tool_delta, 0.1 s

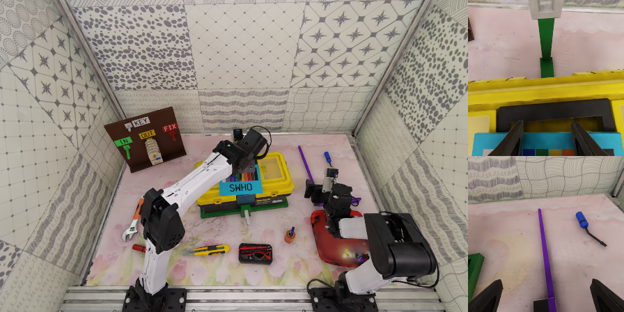R 328 810 500, 0 38 92, 100 7 -2, 93. L 3 695 517, -3 81 58, 100 1 5, 51. Camera 895, -2 78 62, 100 2 0

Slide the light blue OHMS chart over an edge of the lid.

R500500500 L481507494499497500499
